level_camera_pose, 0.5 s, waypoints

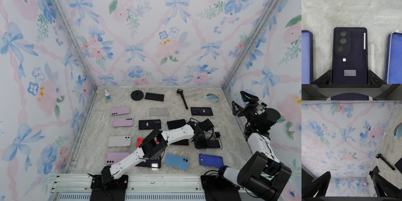R 491 584 485, -20 0 98, -1 100 0, 91. L 349 869 347, 51 86 0, 0 0 -100, 76. Camera 885, 0 78 63, 100 0 0
R623646371480500598499600500091 L587717337551586500500500400076

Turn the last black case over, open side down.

R623646371480500598499600500092 L586712336550587500500500400092
